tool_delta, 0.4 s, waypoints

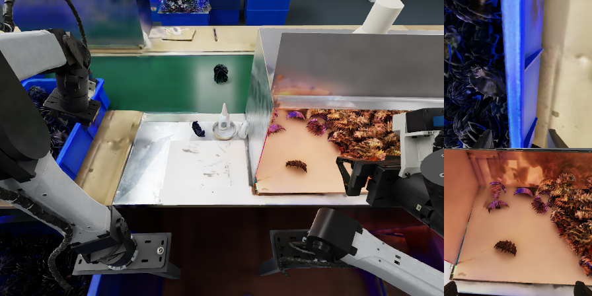R 272 319 196, -6 54 84, 100 1 6, 93. L -395 426 372, -47 88 0, 88 47 0, 45. Camera 551, 1 82 57, 100 -1 0

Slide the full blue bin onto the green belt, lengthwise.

L499501500500499501499
